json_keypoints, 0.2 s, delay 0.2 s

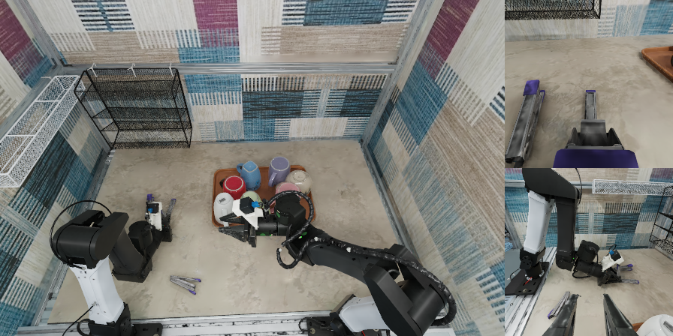R 223 16 229, 9 99 -7, 100 -9 0, 27. L 372 252 17, 91 -13 -38, -14 -99 1, 15. Camera -123 -58 883, 64 -1 -77, -3 -100 -2
{"right": {"points": [212.3, -102.8, 237.6, 199.3, 18.5, 229.0, 246.6, 14.3, 228.9]}, "left": {"points": [262.3, 267.1, 63.5, 369.6, 234.3, 17.5, 374.4, 269.4, 17.3]}}

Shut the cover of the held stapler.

{"right": {"points": [212.3, -102.8, 237.7, 199.3, 18.5, 229.0, 246.6, 14.3, 228.9]}, "left": {"points": [250.3, 264.9, 91.0, 350.4, 227.8, 35.3, 355.3, 247.2, 34.8]}}
